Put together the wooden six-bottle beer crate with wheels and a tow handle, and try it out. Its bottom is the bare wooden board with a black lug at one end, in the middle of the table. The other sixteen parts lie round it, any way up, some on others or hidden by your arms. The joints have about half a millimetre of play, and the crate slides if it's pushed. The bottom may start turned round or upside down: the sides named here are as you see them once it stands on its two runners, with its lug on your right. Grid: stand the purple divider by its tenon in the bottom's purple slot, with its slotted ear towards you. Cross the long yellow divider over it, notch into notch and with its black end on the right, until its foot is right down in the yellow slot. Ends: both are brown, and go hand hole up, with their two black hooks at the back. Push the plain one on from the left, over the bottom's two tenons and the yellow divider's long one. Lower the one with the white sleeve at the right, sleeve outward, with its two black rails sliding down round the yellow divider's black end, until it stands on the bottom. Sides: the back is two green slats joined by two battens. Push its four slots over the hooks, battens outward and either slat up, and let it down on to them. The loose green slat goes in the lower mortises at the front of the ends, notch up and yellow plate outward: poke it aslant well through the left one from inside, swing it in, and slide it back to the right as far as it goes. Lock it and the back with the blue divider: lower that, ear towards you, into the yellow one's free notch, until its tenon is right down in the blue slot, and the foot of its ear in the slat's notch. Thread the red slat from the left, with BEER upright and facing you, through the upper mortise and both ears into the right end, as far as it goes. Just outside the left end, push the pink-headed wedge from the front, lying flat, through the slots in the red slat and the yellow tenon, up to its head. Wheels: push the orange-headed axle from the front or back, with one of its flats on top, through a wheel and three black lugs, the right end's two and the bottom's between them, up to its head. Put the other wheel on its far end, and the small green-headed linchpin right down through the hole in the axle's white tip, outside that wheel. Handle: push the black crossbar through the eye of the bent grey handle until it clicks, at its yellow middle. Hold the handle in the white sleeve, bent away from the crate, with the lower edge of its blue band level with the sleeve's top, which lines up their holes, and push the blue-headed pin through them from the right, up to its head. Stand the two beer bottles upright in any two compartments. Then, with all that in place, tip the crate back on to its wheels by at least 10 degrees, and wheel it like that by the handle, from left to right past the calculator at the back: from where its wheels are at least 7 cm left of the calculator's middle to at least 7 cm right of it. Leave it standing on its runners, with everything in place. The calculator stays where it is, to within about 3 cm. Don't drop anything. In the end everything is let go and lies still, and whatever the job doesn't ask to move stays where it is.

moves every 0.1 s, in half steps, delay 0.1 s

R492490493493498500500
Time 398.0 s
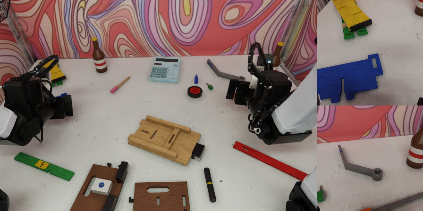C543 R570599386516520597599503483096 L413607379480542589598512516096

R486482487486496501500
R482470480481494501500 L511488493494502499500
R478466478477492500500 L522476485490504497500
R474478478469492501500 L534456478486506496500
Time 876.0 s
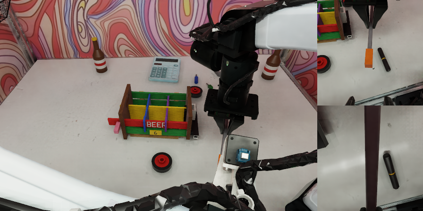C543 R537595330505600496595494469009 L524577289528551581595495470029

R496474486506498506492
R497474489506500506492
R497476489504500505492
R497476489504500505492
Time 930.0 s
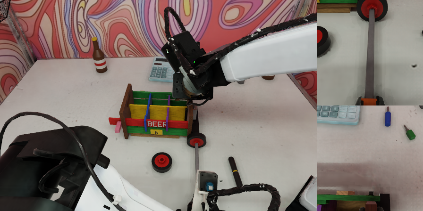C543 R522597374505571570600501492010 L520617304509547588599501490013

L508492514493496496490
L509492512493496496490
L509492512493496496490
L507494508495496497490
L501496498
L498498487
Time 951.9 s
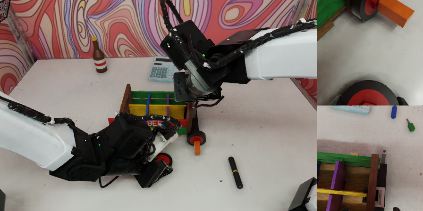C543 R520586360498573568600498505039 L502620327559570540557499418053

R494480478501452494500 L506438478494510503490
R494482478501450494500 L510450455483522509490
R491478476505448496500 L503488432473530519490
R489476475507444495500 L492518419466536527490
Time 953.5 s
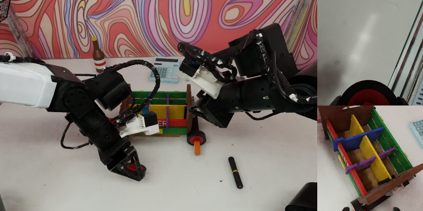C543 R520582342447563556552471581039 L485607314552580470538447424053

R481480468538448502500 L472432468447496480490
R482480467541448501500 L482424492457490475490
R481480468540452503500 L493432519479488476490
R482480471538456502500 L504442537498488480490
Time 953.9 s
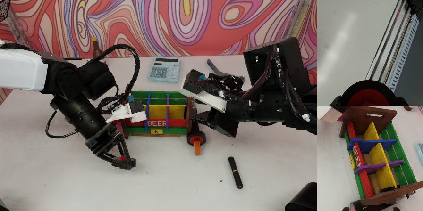C543 R520583337436556553532457585039 L481598315561569460537431437053

R483480474533462503500 L509456540506492485490
R485482475533464503500 L510458550513490486490
R487484474535466504500 L511462560517488487490
R489486475533468503500 L510466562520488489490
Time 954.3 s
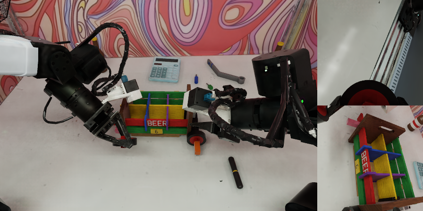C543 R519584333429550549518445582039 L482592324568566469536433436053

R488484477530470504500 L524480551514490499490
R489484480530472504500 L531494539508492507490
R490486481526474503500 L535506527501492510490
R491486483523478504500 L533520519495492513490
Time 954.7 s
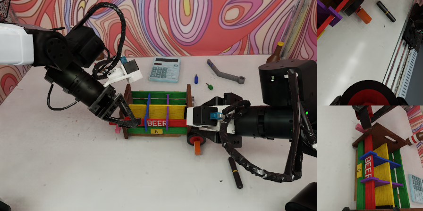C543 R518584330423545546508435576039 L485586333572567480537439430053

R492484486520480505500 L525524512493492512490
R492484486518482506500 L521522508493494512490
R494486487515484506500 L520520502494496510490
R494488487513486505500 L521520500491496511490
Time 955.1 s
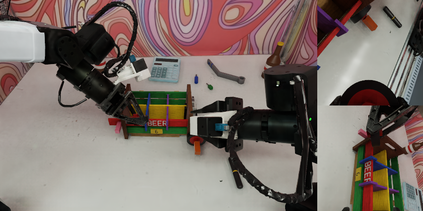C543 R518584329420541545503429570039 L488588336569570482542441431053

R495488488513486505500 L520522498491496511490
R494488490513486505500 L520522498491496511490
R494488490511488504500 L516522496492498509490
R493486492509490505500 L511518497492498507490
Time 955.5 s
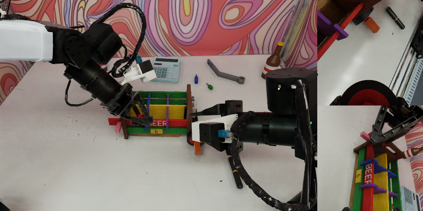C543 R517585328419539543500426567039 L491589336567572482545442432053

R495484493507492504500 L506516497493498505490
R495486493506492506500 L505514496493498505490
R495486493504494505500 L505514496493498505490
R495486493504494505500 L505514496494498503490
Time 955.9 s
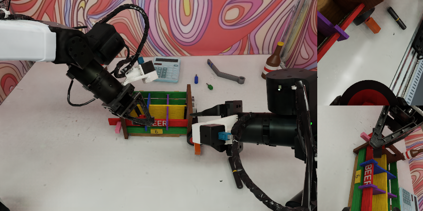C543 R517584328418538543499425566039 L491590336566573482546442432053

R496488495504494505500 L506512494494500503490
R498492496 L503508495
R498494499 L502504497
hold
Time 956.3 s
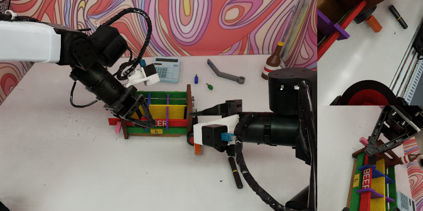C543 R517583327416536541499423564039 L492591336565574481547441434053

hold
hold
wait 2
R477512512
R452520523498500499500
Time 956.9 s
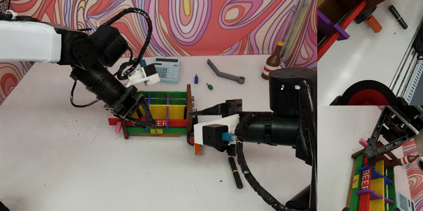C543 R516582327416535541499423564039 L492591336565574481547441434053

R432530537
R432526546498506499500
R441508549504510505500
R462488538508512507500
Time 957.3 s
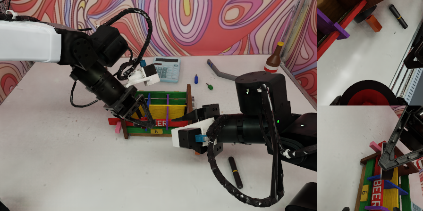C543 R507592330416542535492427568039 L492591336565574480547441434053

R464474534510510511500
R465476533508508509500
R462486529505508507500
R465482528505508507500
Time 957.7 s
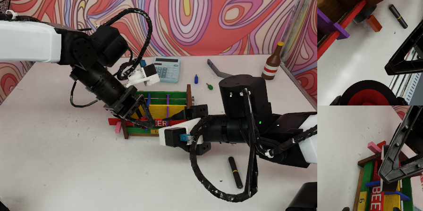C543 R502594333417542537493427568039 L492591336565574480547441434053

R469472526507506508500
R472472525507506508500
R474476522505506507500
R473482519503506506500
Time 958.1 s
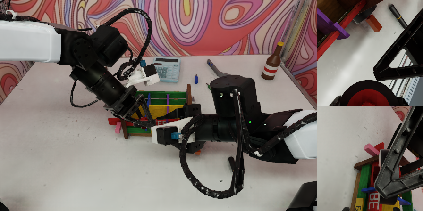C543 R499595335417540538494426567039 L492591336565574480547441434053

R473482519503504506500
R476480518503504506500
R478474515503504506500 L504496500
R481472512503502506500 L504496500
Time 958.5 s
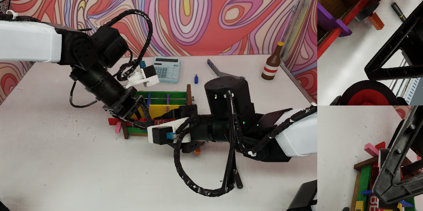C543 R497596337417541539495426567039 L491592336564574480548442434053

R485476510503504506500
R489482510501504505500
R491484508
R491486508
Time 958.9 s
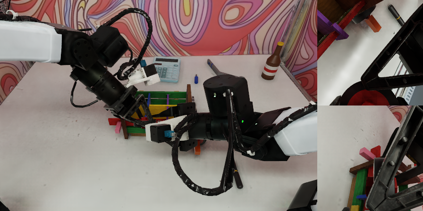C543 R496594337417539539496425566039 L492591336565573480547441434053

R494490506
R498496503
hold
hold
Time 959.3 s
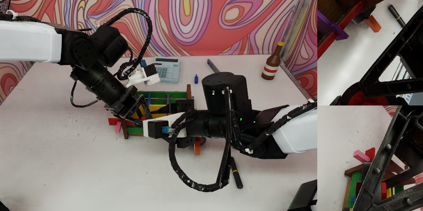C543 R495592338417537541498425566039 L492591336565573480546441434053

hold
R501502498501500498460
R501502498501500498460
R499502497501500498483
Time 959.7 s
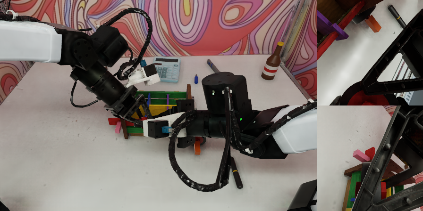C543 R495593338417537541498425566015 L492591336565573480546441434053

R499500497500498500487
R499500497500498500487
R499502497500498500487
R500502500
R500500500
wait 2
L498502499500498500531
L498500499500500500531
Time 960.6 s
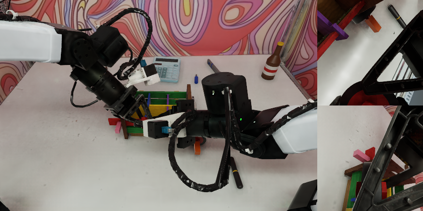C543 R495593338417538541498425566014 L492591336565573480546441434055

L498500499500500500526
hold
hold
hold
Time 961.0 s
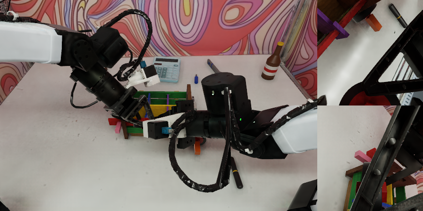C543 R495593338416538540498425566014 L492592336565573480546441434083

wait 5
L487480506
L472462512
R511486518504508500490 L458442517
R521472535508516502490 L447430520
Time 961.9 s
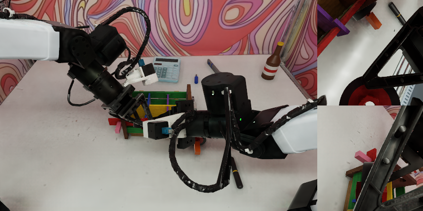C543 R495593338416538540497425566014 L490589336564574480547441434083

R534456557512524503490 L471448513504494500500
R543444569515528502490 L498472508507490504500
R545440575516530500490 L520490509512484507500
R548446572514530499490 L521498512510486506500
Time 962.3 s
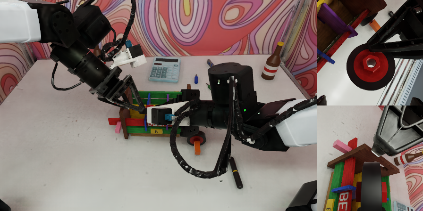C543 R499587346420534549505422562014 L486581340565574486549444433083

R552454570512530495490 L512502516507488504500
R556456570510530494490 L503506515502490504500
R544466551507524495490 L500508512501492503500
R544466551506522494490 L499508509499492502500
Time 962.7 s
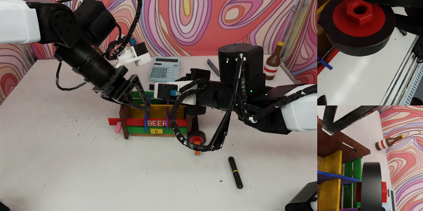C543 R506579357428532562512418556014 L488580340564576490551448432083

R550468553504522493490 L500506507499494502500
R560462565505526491490 L500506504
R547472550502522492490 L501504503
R547484550497520489490 L501504503
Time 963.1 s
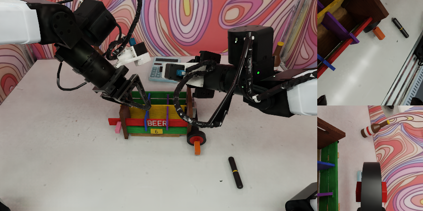C543 R512572365435530570516416552014 L488580341564576492553448433083

R551494555492520486490 L500504500
R563494567490522485490 L500504500
R550496550493516489490 L500504500
R548508549486512487490
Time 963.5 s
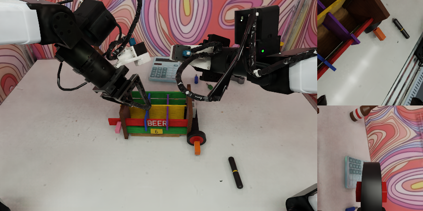C543 R520568375444534575517416551014 L488581341564576492554448433083

R549520551479510485490
R555522564474510485490
R539520541478506490490
R531538534473500491490 L516502509508490502500
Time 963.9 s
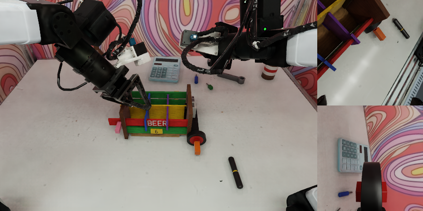C543 R528568385452543576516419556014 L488581341564576492554448433083

R528554535463496492490 L532504521516482505500
R527552537465496493490 L533502524518480506500
R528566532458494496490 L541494533525472505460
R520578521453490498490 L545492547531464506460
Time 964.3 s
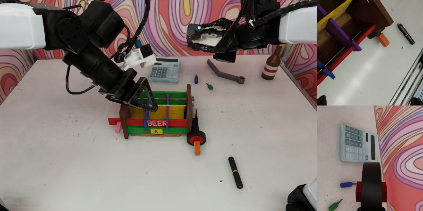C543 R533573394454555570514427567014 L492582342562578500559453434074

R512564512462490501490 L534492541525470505465
R507574504459488504490 L537488544528468504486
R504582498454486508490 L539492553529462505493
R500588504449486512490 L551492560535458507500
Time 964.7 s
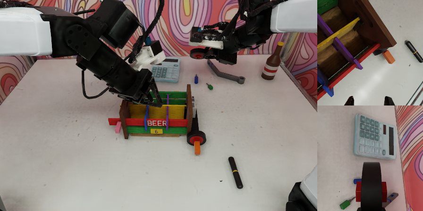C543 R536582399452567557511440579014 L498582345558580517568464436030

R502600501443486515490 L560492560537456508500
R495602485441484519490 L560484567540454507500
R490596478441484521490 L556476574544450505500
R487592467442486524490 L553474572544450505500
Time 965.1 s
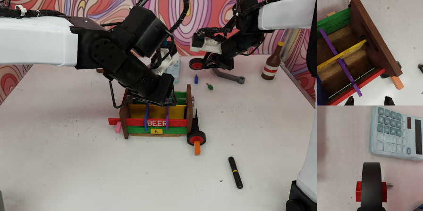C543 R537596403445575538510461592014 L507585350548580537580478444030

R484586463444488525490 L549474568542452504500
R487564462456490520490 L532476556532462500500
R485552461460492521490 L525476552530464501500
R483542462466492519490 L522474545530466501500
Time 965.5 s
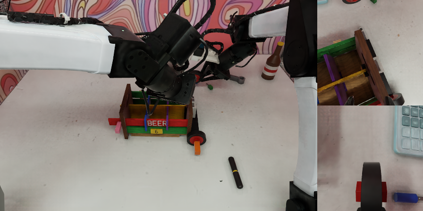C543 R535608403438576519508482598014 L515585356537574556589490455030

R482540467466494519490 L526476543527468502500
R487536467470496515490 L520482530522476501500
R490530462474498513490 L511484525518480501500
R493520461481498510490 L505484524513484501500
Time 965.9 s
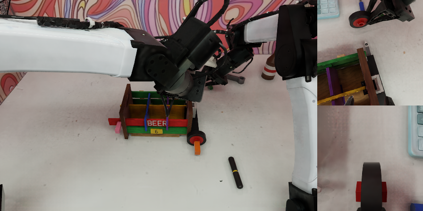C543 R534613401433574510506492599014 L519584360528569567593496465030

R494518459483498509490 L509482521513486498500
R494524455484498507490 L511486518512488500500
R494522455484498507490 L508490514511488502500
R493514461487498506490 L510492515511488502500
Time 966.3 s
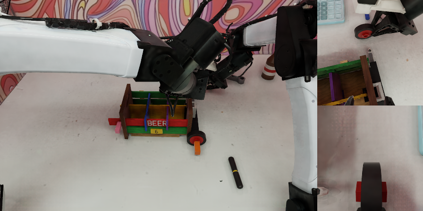C543 R533616399432573507506496600014 L519583362525566571595497469030

R491504467492498507490 L506492513509490501500
R492500470492498507490 L503492511508492502500
R493496473492498507490 L501492510506494501500
R496494472491498504490 L502490508506494501500
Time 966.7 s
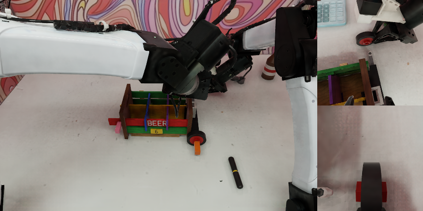C543 R533618397431572506506497600014 L520583363523565573596498471030

R496494472491498504490 L503492506504494500500
R495494474491498504490 L503492506504494500500
R495494474491498504490 L501494505
R496496475491500504490
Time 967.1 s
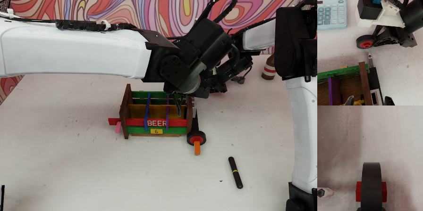C543 R533618397431572506506497600014 L521582363522564574596499472030

R498494480494500503490
R498494487
R498494496
R499494502
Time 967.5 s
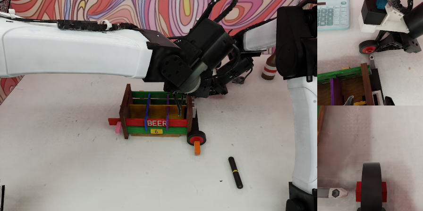C543 R532618394430571503505501600014 L520582364521563575596499474030

R499496502
hold
hold
hold
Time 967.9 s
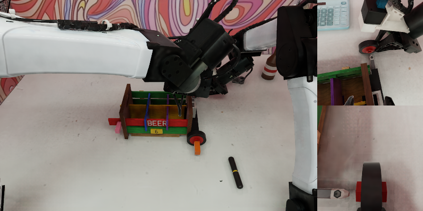C543 R532618394430571503505501600014 L520582364521563575596499474030

hold
hold
hold
L503504474500496500513
L505506447500492500513
